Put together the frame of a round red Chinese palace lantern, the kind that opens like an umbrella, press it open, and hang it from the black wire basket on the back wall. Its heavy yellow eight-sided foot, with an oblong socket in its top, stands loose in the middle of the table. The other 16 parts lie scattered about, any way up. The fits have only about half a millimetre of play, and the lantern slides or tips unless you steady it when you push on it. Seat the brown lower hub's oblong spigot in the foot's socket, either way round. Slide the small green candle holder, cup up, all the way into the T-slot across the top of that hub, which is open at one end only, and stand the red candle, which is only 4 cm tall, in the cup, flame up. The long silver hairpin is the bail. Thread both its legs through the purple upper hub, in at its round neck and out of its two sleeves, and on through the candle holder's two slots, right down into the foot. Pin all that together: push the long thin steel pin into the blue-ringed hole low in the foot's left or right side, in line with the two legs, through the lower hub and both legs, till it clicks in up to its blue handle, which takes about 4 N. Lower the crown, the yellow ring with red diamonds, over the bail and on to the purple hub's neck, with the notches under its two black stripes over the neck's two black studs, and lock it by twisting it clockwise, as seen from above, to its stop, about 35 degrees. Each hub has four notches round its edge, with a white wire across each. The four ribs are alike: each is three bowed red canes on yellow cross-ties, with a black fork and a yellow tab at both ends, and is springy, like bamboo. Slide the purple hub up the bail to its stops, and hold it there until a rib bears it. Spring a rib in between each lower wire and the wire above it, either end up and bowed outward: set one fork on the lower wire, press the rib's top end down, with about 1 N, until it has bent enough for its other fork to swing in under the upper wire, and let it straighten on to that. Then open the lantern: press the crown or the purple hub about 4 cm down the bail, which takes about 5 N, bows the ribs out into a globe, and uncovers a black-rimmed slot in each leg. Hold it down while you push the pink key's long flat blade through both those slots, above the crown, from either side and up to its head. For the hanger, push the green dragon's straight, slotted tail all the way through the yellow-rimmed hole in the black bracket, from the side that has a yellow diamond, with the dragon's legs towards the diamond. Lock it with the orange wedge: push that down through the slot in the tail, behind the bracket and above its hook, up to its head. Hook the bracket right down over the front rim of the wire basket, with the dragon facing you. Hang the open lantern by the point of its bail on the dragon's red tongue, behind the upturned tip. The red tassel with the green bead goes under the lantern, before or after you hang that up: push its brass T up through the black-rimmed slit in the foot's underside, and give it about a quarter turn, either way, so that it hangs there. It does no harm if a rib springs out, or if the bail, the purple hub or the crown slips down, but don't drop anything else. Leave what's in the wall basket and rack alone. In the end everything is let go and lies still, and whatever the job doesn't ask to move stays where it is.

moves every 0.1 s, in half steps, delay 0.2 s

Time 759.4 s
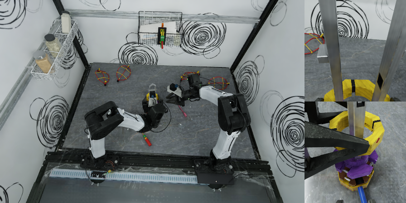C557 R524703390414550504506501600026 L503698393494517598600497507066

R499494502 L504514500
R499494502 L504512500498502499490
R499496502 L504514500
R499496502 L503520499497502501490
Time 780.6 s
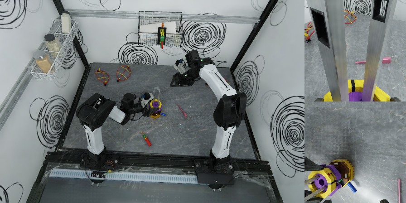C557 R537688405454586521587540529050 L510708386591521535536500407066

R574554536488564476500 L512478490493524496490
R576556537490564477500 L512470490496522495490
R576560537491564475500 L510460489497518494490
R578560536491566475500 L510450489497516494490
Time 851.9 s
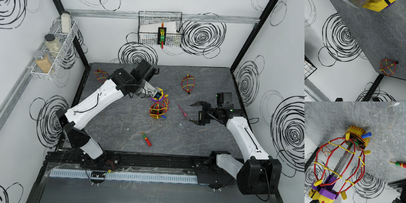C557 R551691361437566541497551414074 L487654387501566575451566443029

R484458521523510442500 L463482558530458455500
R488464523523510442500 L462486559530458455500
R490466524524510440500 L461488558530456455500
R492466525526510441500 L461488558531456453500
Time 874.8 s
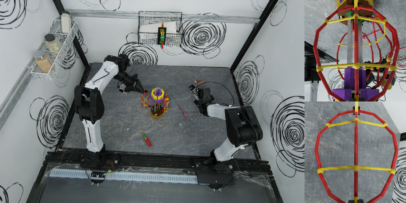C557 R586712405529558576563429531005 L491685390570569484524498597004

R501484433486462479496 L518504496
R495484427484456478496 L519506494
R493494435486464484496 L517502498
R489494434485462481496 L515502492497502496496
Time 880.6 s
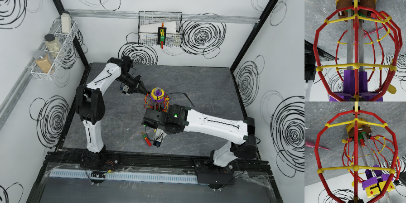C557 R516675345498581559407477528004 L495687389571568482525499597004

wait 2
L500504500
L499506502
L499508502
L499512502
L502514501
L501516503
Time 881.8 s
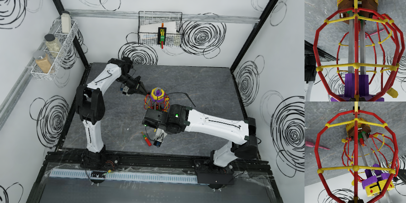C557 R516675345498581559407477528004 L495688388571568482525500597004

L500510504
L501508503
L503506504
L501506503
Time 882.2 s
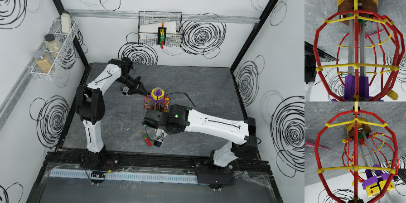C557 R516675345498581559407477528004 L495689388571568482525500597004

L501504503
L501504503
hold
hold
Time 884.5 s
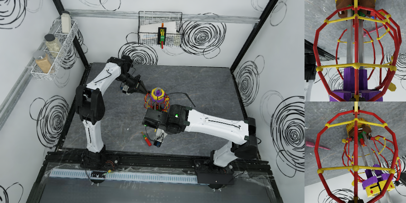C557 R516675345498581559407477528004 L495686389571568482525499597004

L501506503
L502504501
hold
hold
hold
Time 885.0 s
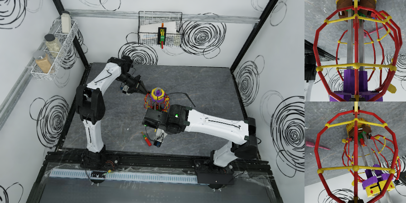C557 R516675345498581559407477528004 L495686389571568482525499597004

L501502503
L500504504
L500506504
L500506504
L501506503
L501506503
L501508503
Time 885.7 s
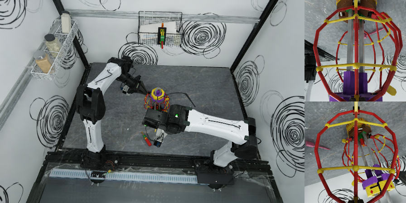C557 R516675345498581559407477528004 L495687389571568481525500597004

L501510503
L500512500
L500516500
L499518497
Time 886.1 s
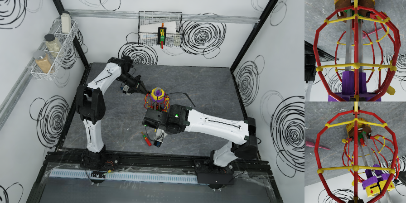C557 R516675345498581559407477528004 L495687390571568482525499597004

L498518495
L498516495
L498512495
L498510495
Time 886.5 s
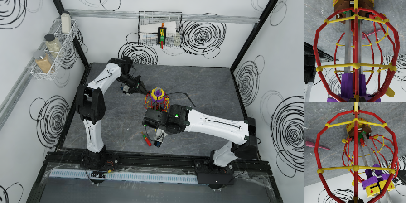C557 R516675345498581559407477528004 L495688390571568482525499597004

L498510495
L500508496
L500502496
L501496498
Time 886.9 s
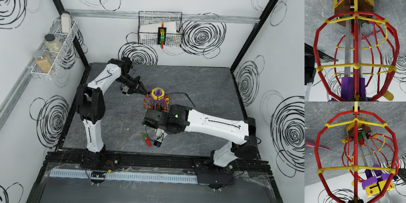C557 R516675345498581559407477528004 L494690390571568482524500597004

L501494498
L501494498
L501494498
L501494498
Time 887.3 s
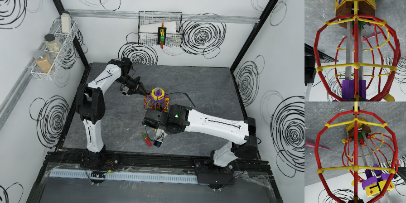C557 R516675345498581559407477528004 L494690390571568482524500597004

L501494498
L501494498
L501494498
L501496498
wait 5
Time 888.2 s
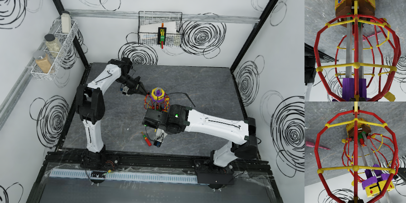C557 R516675345498581559407477528004 L495690389571568482525499597004

L500496500
L499492497
L499488497
L498486495503500499496
L498484495
L497484496
L497488496
L498494499
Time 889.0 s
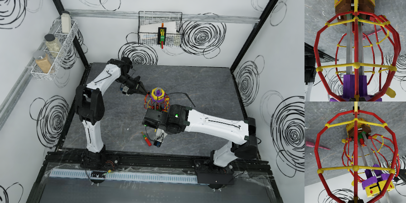C557 R516675345498581559407477528004 L495688389572568483525498597004

L498494499
L498494499
L498494499
L498494499
L499494502
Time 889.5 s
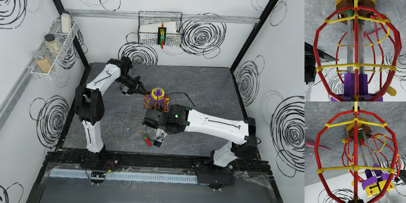C557 R516675345498581559407477528004 L495688389571568483525498597004

L499494502
L499494502
L499496502
hold
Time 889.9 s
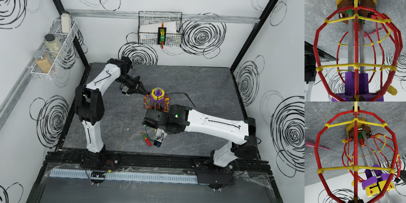C557 R516675345498581559407477528004 L494687388571568483525498597004

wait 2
L502500505
L505500507497500501496
L503502506
L503508504
L503520499492500503496
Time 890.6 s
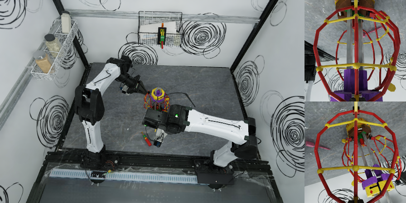C557 R516675345498581559407477528004 L495685389572568484525496597004

L503522499492500503496
L502522501494500503496
L502522501494500503496
L502522501494500503496
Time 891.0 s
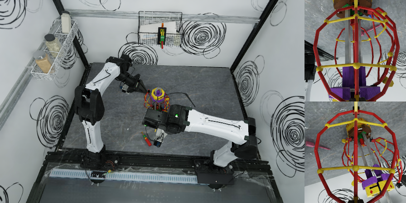C557 R516675345498581559407477528004 L495685389572568484525496597004

L502518501495500502496
L503514499
L501506498
L501504498
hold
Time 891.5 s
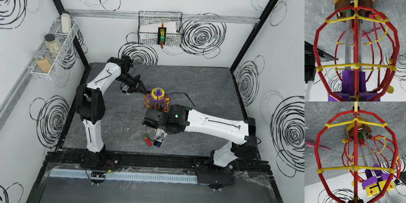C557 R516675345498581559407477528004 L495687390571568483525499597004

hold
hold
hold
hold
hold
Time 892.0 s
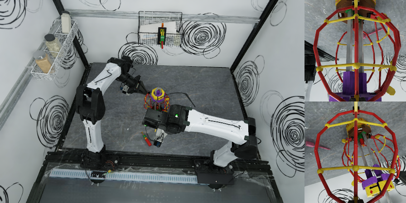C557 R516675345498581559407477528004 L495687389571568482525500597004

hold
hold
hold
hold
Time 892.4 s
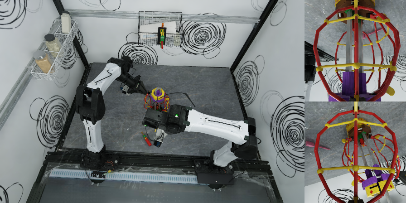C557 R516675345498581559407477528004 L495687389571568482525499597004

hold
L501500498
hold
L501502498
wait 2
L500500500
hold
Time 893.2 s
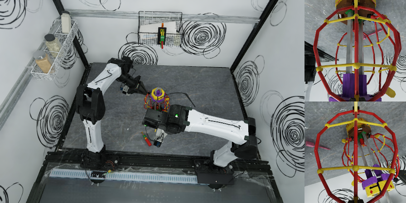C557 R516675345498581559407477528004 L495688389571568482525500597004

hold
L500500500
hold
L500500500
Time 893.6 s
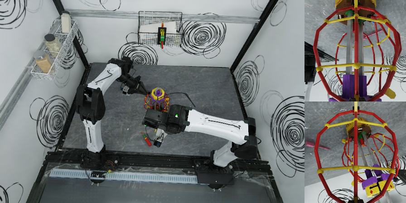C557 R516675345498581559407477528004 L495688389571568482525499597004

L500500500
L500502500
L500504500
L500504500
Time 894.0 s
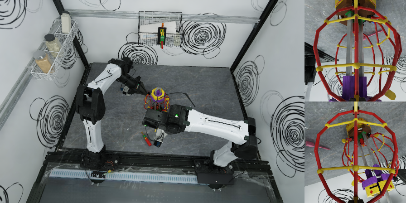C557 R516675345498581559407477528004 L495689389571568482525500597004

hold
hold
hold
hold
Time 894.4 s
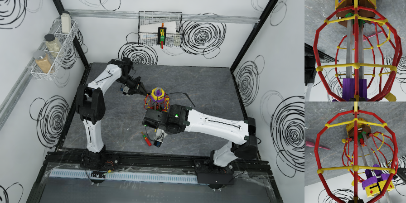C557 R516675345498581559407477528004 L495690389571568482525499597004

L495504502502500501496
L490512506503500504496
L488518505503500513496
L487526504503498520496
L485528503504496527496
L487526504505496530496
L487522503505498530496
L489518503506498528496
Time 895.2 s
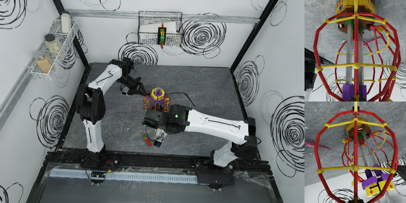C557 R516675345498581559407477528004 L494692389566574484524500597004

L490512502504498527496
L493508501504496527496
L496504500502496526496
L496502498501496523496
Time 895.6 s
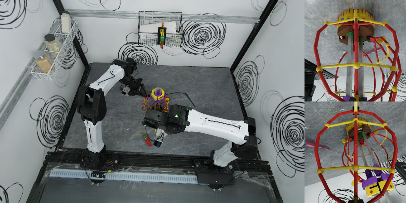C557 R516675345498581559407477528004 L494694389558581486524500597004

L499500497501498521496
L501502498502498519496
L502504496500498518496
L504506497500498518496
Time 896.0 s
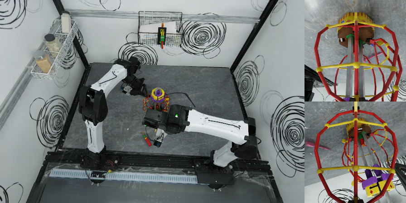C557 R516675345498581559407477528004 L496693389552585488524499597004

L504504497499500515496
L504504497499500515496
L502504501499500511496
L503506504498502508496
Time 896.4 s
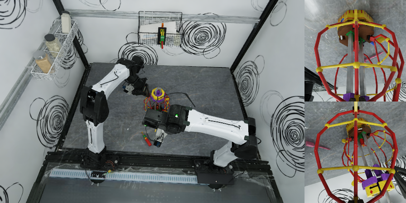C557 R516675345498581559407477528004 L498691388549587489525498597004

L499510506499500506496
L496512507499500506496
L497512505499500506496
L497512505499500506496
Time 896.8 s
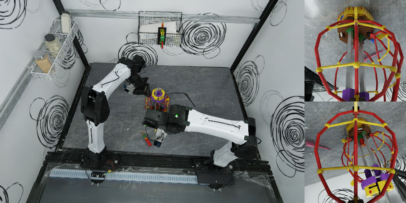C557 R516675345498581559407477528004 L499690388548587489525498597004

L497512505499500506496
L497512505499500506496
L497512505499500506496
L497508505
L496504503
hold
